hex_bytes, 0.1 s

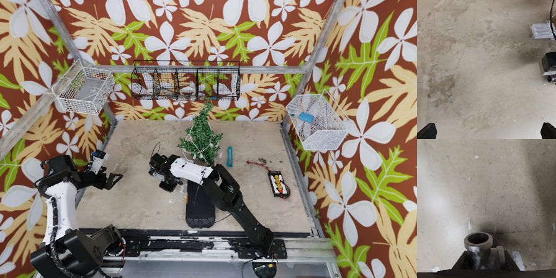R -197 866 410, -19 98 7, 39 1 92, 33. L -425 704 398, 34 69 64, 91 -5 -42, 89. Camera 890, 0 77 64, 100 0 0

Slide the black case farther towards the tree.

7FB7FE80380080080044C804807807800800800017
